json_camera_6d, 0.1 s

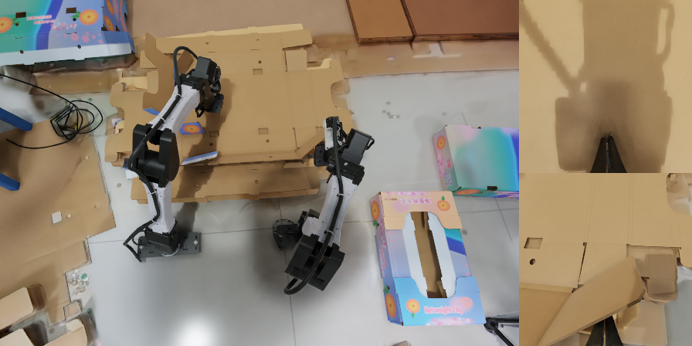R 196 -86 947, -22 -40 89, 98 -12 18, 0. L -168 -240 1057, 8 1 100, 96 25 -8, 0. Camera 1017, 3 -36 -93
{"right": {"position": [0.196, -0.086, 0.947], "rotation": [-0.037, -0.910, -0.414, 0.976, -0.122, 0.182], "gripper": 0.000}, "left": {"position": [-0.168, -0.240, 1.057], "rotation": [0.253, -0.967, -0.015, 0.964, 0.253, -0.078], "gripper": 0.000}}

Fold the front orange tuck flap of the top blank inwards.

{"right": {"position": [0.184, -0.094, 0.941], "rotation": [-0.035, -0.910, -0.414, 0.976, -0.121, 0.183], "gripper": 0.000}, "left": {"position": [-0.169, -0.236, 1.062], "rotation": [0.252, -0.968, 0.006, 0.966, 0.252, -0.065], "gripper": 0.000}}
